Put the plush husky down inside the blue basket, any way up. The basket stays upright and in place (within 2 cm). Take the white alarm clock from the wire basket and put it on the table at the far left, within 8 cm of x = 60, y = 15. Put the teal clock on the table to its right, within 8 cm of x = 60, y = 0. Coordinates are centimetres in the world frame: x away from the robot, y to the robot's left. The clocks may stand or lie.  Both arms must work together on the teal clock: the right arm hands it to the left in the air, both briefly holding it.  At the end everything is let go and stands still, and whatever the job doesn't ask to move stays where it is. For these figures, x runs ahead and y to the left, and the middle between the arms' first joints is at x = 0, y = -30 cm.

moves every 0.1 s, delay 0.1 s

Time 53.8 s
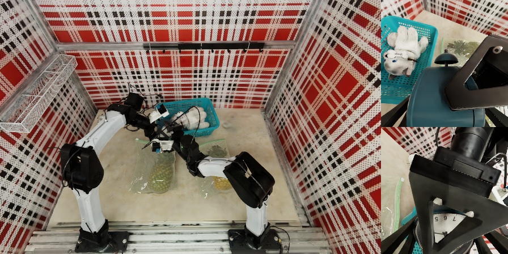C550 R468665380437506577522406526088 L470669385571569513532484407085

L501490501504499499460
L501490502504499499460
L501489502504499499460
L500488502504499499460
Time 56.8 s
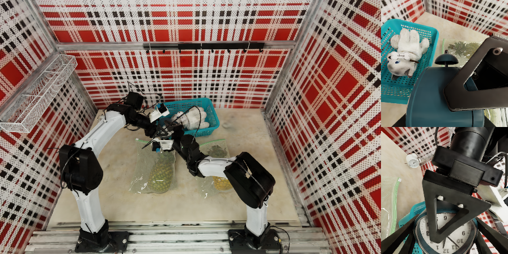C550 R468663380437504578523406524088 L471668385571569515533486407055

R500505500499500499506 L501498500
R500505500
R500506500
R500506500
R509506489
R519506477
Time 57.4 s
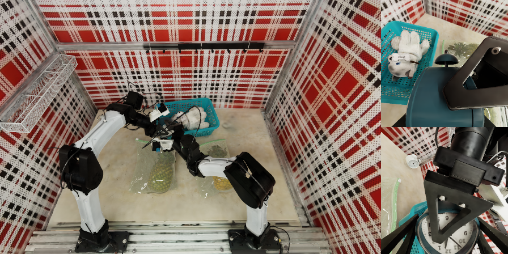C550 R468663380437504578524406524094 L471667385571569515533487406055

R521506474
R523504471 L498501503
R523503469 L497502504
R519502471 L497502504500497501490
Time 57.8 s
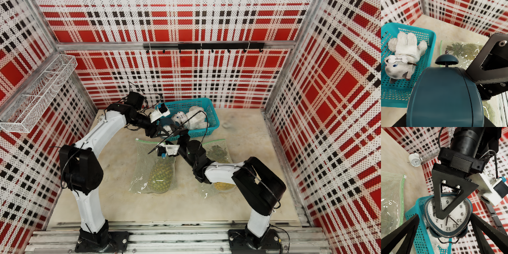C550 R476666373438507578523406526095 L472666385573567514530487405055

R511487483504499502500 L483498500499496502490
R503469495508500506500 L469494497498495502490
R501466499509500507500 L460491496498494502490
R500468500509500507500 L456500500499492502490
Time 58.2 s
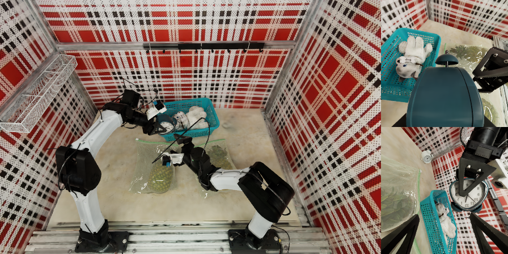C550 R479672367438515577517407532095 L467662388573565520535490407055

R500468500509500507500 L460511503499490501490
R500468500509500507500 L463523506499489501490
R500469500508500506500 L463530511499487501490
R500473500507500506500 L463530516500486500490
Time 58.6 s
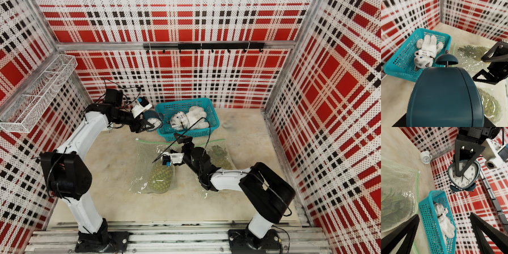C550 R479670367438513577518407531095 L453660390571563532546494411055

R499481500506500504500 L464527518502485500490
R499490501504500502500 L463526519503484500490
R499496501 L463525520504483500490
L463525521504483501490
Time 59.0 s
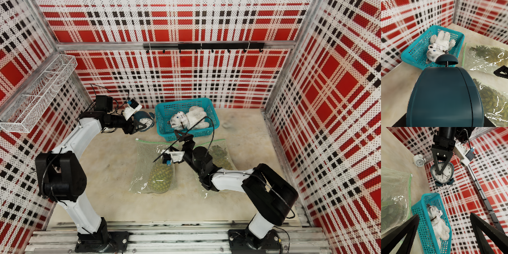C550 R480665367437506578522406525095 L441666396567560544558494419055

L463528524504482501490
R499501501 L464531526504481501490
L466532525504482501490
R499502501 L468537527504481502490
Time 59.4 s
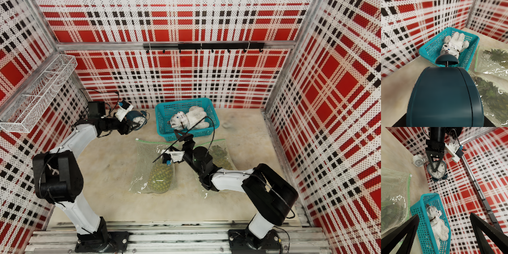C550 R480664367437505578523406524095 L430670402561555557570497428055

R499503501 L469542530503480502490
R500503501 L471547531502480501490
R499503500 L470555532501479501490
R500504500 L469560532501478500490
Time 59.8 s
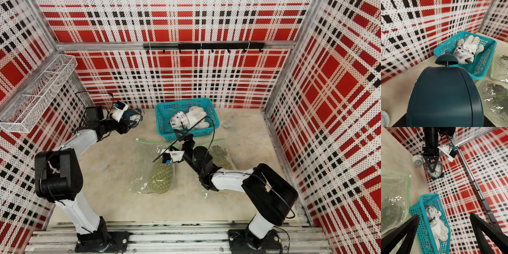C550 R479664367437505578523406524095 L424673408554549569578501438055

R500504500 L469559531501477500490
R500504500 L470559529501479501490
R500504500 L473556526501481501490
R500504500 L475553521501483502490
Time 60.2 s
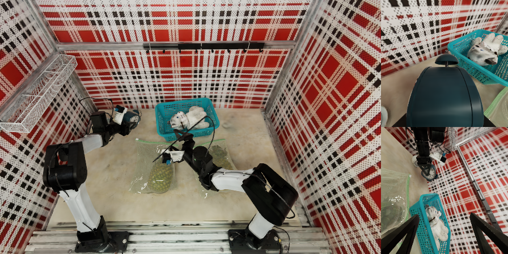C550 R479663367437505578523406524095 L417685416544545578587500450055

R500504500 L478550516500484502490
R500503500 L482541509499487502490
R500502500 L485539505498490502490
L488539502497492503490
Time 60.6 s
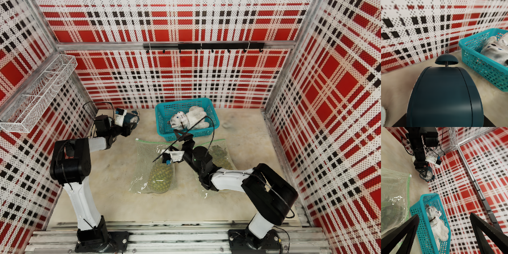C550 R479664367437505578523406524095 L413694422537541583591501459055

L489542501496492503490
L490546499495492503490
L490545498494493503490
L491541497494493503490
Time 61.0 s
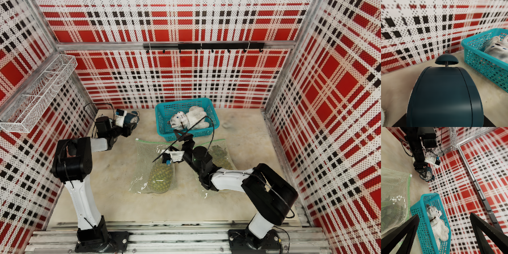C550 R479664367437506578522406525095 L412696423536539585592501461055

L491540497494493503490
L491540497494493503490
L492542497494494503490
L492542496494494502490
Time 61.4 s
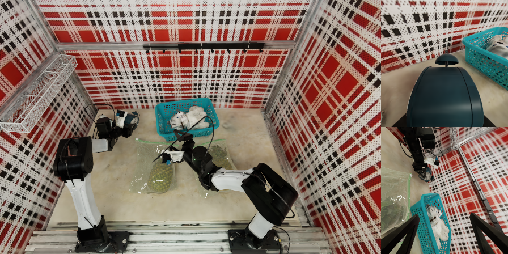C550 R479664367437506578522406525095 L412698424535539585592502461055

L492539496494494502490
L492535496494494503490
L492533495494494503490
L492533495494494503490
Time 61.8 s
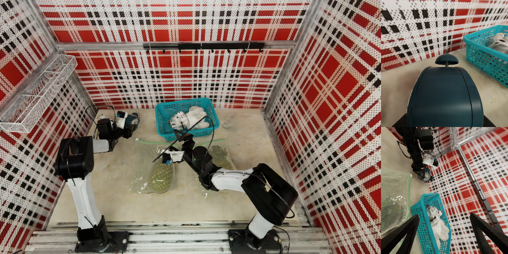C550 R479664367437506578522406525095 L412700424535539585592502461055

L492533495494494503490
L493531495494494502490
L495522496495496502490
L497509499498497501490
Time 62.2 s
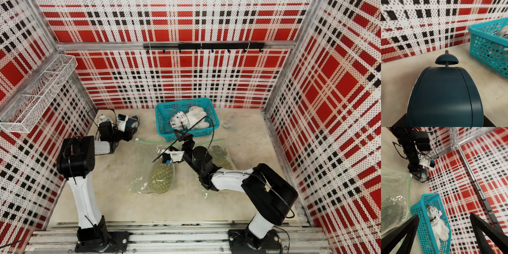C550 R479664367437506578522406525095 L411707423532543584593501464055

L499498502
L500496502
L501496501
L502496501
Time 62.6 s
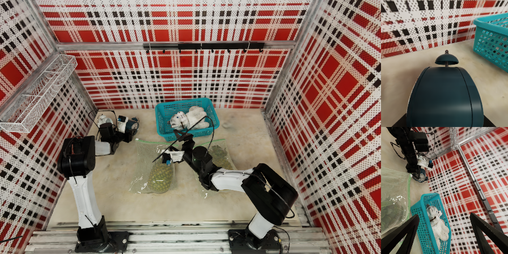C550 R479664367437506578522406525095 L409709422529545584594501467055

L502496501
L502496501
L501497501
L501497501
L501497501
L501497501
L501497501501501500534
L501497500501501500534
L501498500500501500529
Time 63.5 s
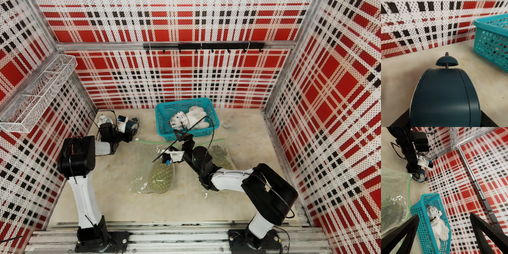C550 R479664367437506578522406525095 L409708423529544585594502467073

L501502499
L501503498
L501503498
L501504498
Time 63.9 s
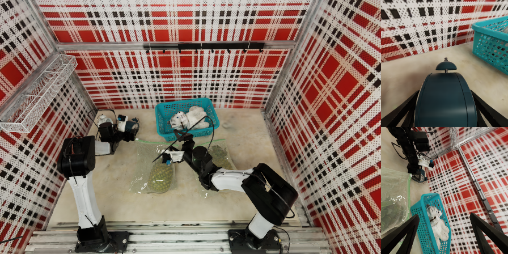C550 R479664367437506578522406525095 L410707423530543585594502466088

L495497485
L490490473
L488486468
L483478462
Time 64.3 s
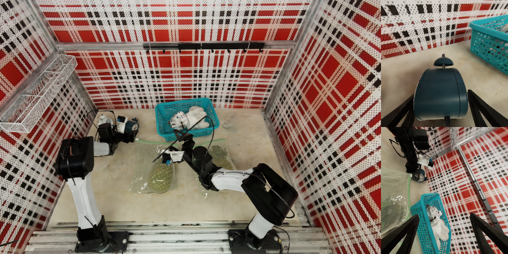C550 R479664367437506578522406525095 L409706419530544584594501466088

L482475458
L485471454
L488467455
L493480469
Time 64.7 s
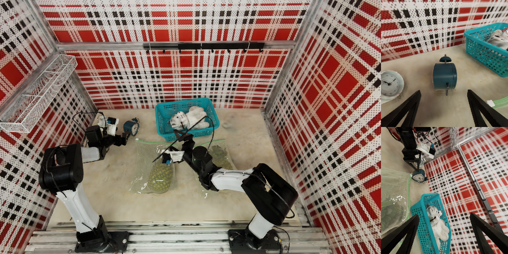C550 R479664367437506578522406525095 L403694407529542586594502467088

L498498481497501500500
L501515489495501499500
L500522490493500499500
L500520491494500499500
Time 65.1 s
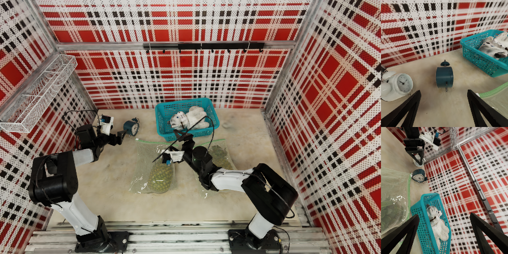C550 R479664367437506578522406525095 L402686403530540587594504466088

L500518492495500500500
L499515494496500500500
L498510497
L498506499
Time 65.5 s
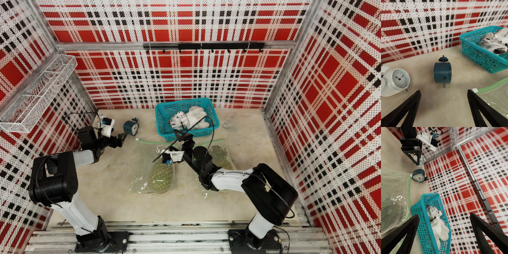C550 R479664367437506578522406525095 L403690401530543585594502466088

L499505500
L500505500
L500503500
hold
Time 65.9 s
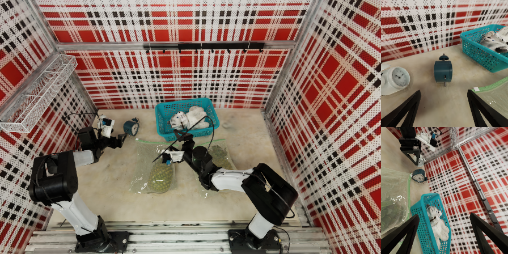C550 R479664367437506578522406525095 L402691401530544585594502466088

hold
hold
hold
hold
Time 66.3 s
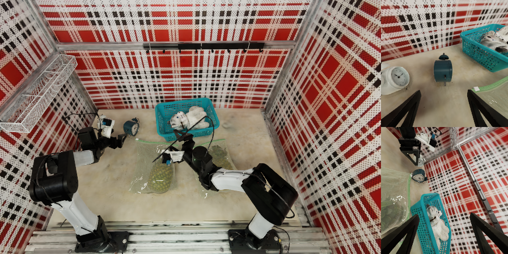C550 R479664367437506578522406525095 L402691401530544584594502466088

hold
hold
hold
hold
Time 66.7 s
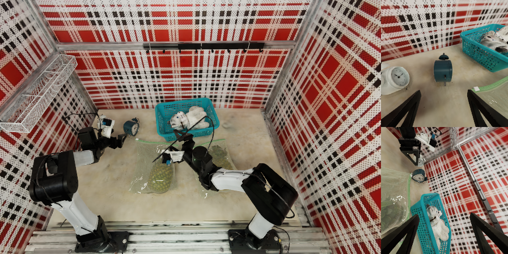C550 R479664367437506578522406525095 L402691401530544584594502466088

hold
hold
hold
hold
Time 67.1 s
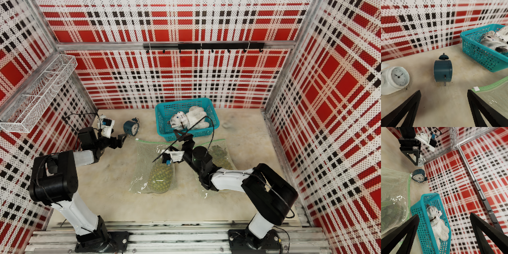C550 R479664367437506578522406525095 L402691401530544584594502466088

done
